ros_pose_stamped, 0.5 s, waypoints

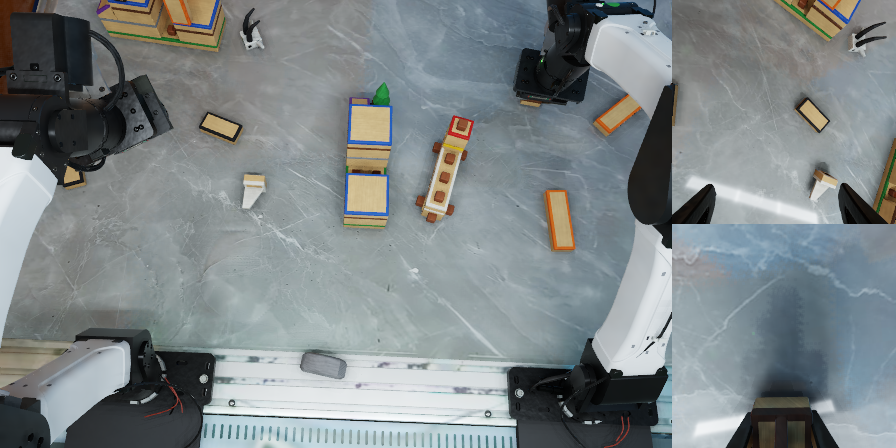R 474 -270 16, 23 -5 -97, -18 -98 0, 32. L 298 307 181, 50 0 -86, 37 -90 22, 81. Camera -30 42 792, 32 0 -95, 4 -100 1
right_pose: {position: {x: 0.4735, y: -0.2696, z: 0.0162}, orientation: {x: 0.989, y: -0.090, z: 0.118, w: 0.013}}
right_gripper: {position: 0.0316}
left_pose: {position: {x: 0.2982, y: 0.3074, z: 0.1807}, orientation: {x: 0.942, y: 0.211, z: 0.255, w: 0.060}}
left_gripper: {position: 0.0810}

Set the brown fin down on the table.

right_pose: {position: {x: 0.4656, y: -0.2102, z: 0.1077}, orientation: {x: 0.991, y: -0.035, z: 0.130, w: 0.003}}
right_gripper: {position: 0.0000}
left_pose: {position: {x: 0.2985, y: 0.3075, z: 0.1802}, orientation: {x: 0.942, y: 0.213, z: 0.254, w: 0.060}}
left_gripper: {position: 0.0812}
